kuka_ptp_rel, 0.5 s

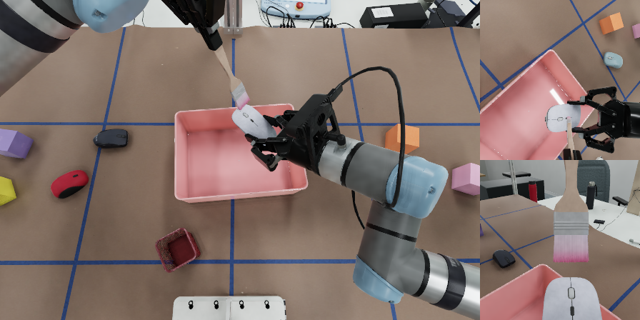R joints 25 -69 99 -26 80 26, 473 -64 209, 56 64 -52, 76 -65 1, 56. L joints -55 -152 -85 -72 -153 -14, 540 18 384, -29 -36 -89, -54 -70 46, 6. Camera 228 -18 684, 34 -1 -94, -1 -100 1

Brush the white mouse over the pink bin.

R: GRIP(15.6)
L: PTP_REL {A1 -0.03, A2 0.03, A3 0.01, A4 -0.01, A5 -0.02, A6 0.05}
L: GRIP(0.0)
